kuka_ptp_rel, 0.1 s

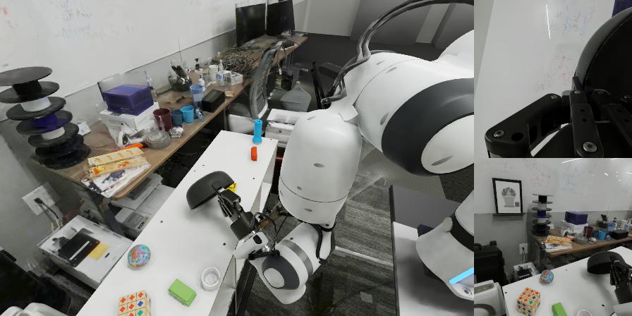R joints 26 61 3 -119 -130 65 85, 608 83 143, 84 -39 39, 35 -19 -92, 5. Camera 356 477 633, 33 -70 -63, -90 -43 0

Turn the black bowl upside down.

PTP_REL {A1 -0.02, A2 -0.42, A3 0.11, A4 -0.42, A5 0.02, A6 0.36, A7 -0.06}
GRIP(2.1)
